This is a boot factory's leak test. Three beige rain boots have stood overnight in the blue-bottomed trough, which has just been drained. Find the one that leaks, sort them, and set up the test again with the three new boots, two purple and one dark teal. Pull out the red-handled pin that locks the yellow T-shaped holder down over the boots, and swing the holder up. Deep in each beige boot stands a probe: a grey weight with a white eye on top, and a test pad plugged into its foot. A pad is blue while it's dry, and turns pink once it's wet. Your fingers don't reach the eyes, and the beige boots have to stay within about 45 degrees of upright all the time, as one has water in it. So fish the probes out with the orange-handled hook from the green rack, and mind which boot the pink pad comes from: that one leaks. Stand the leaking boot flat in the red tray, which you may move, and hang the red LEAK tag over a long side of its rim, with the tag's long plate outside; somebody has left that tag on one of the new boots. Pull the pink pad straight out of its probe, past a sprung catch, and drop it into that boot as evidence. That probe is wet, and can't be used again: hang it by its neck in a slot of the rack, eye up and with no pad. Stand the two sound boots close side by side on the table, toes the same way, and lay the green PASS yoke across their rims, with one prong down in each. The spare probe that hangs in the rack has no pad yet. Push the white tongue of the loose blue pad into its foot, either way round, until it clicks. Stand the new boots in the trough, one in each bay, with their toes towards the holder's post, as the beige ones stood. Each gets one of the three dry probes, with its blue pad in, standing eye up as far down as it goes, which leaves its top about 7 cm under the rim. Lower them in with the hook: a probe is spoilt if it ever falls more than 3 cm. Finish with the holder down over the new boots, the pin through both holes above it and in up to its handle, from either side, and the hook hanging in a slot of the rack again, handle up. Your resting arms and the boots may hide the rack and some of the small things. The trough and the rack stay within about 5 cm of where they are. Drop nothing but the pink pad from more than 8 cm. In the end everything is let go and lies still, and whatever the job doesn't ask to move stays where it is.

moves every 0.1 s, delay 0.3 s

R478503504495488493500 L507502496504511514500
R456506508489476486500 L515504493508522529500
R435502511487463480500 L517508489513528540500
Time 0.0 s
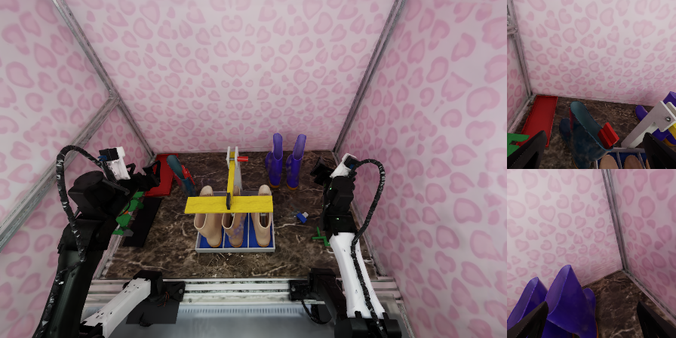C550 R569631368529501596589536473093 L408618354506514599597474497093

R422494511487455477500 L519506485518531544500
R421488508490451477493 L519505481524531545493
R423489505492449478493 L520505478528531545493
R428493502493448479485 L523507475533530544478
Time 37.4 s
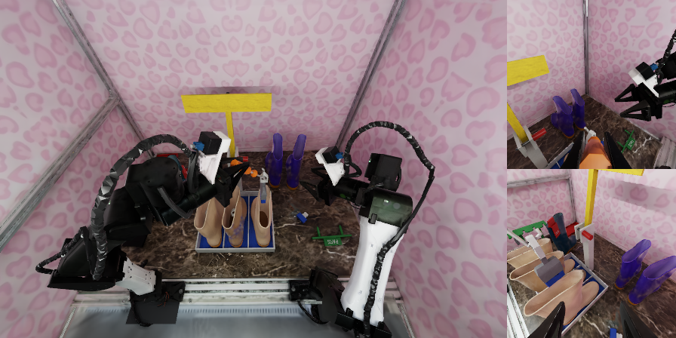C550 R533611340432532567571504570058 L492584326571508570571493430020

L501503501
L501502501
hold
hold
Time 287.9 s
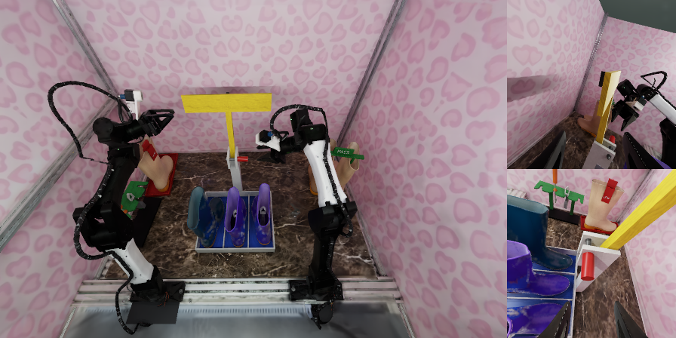C550 R496631378412544517505474596046 L428598395588478541531462413056

L499496500
hold
L499502503
L499502503
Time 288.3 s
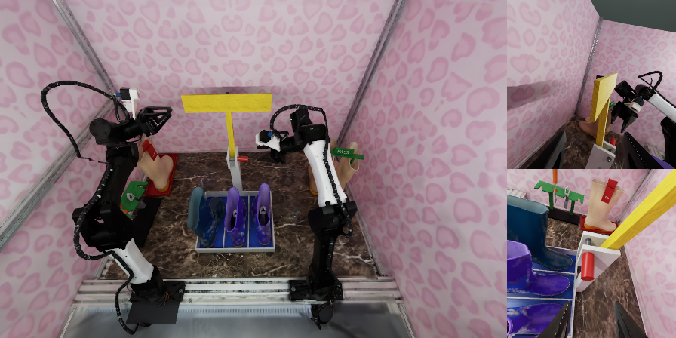C550 R496631378412544517505474596046 L427595393589476540532468411056

L499502503
L499502503
L499502503
L499502503
L500502503
L500501502
hold
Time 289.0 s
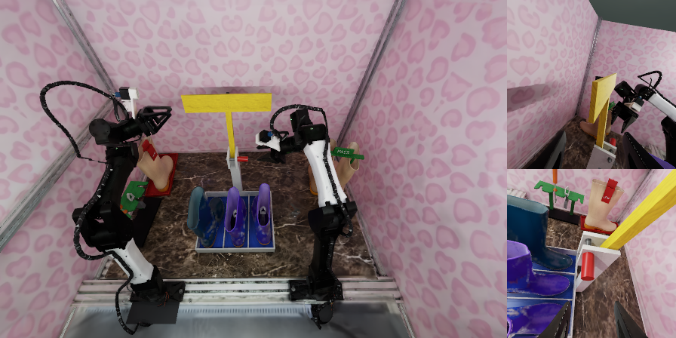C550 R496631378412544517505474596046 L427595393589476540532469410056

hold
hold
hold
R485503505502501501500 L508503504498499500500
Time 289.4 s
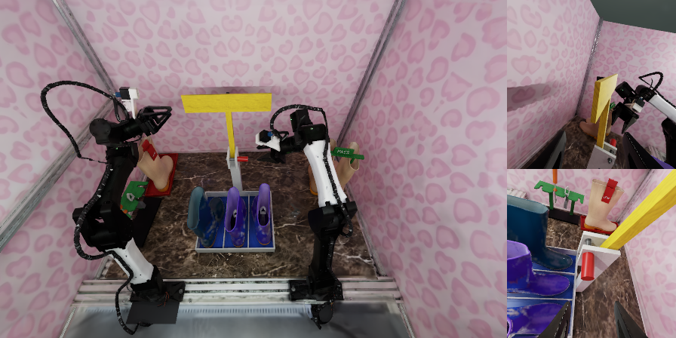C550 R496631378412544517505474596046 L427595394588476541532468411056

R471506510504502503500 L515506509497497500500
R463510507503501502500 L522504506498498500500
R463506504504501502500 L528499499501500501500
R471500501504502502489 L521495494503501501500
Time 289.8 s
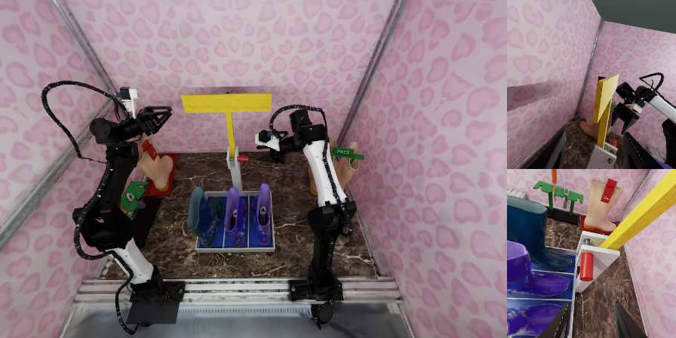C550 R495631378412544517506474596046 L427595394588476541532467411056

R477503498502502501489 L511492492504500501500
R486498498503502501494 L505490491505500501500
R494492499504502501500 L504490490505500501500
R499488500505502501500 L504490489505501501500
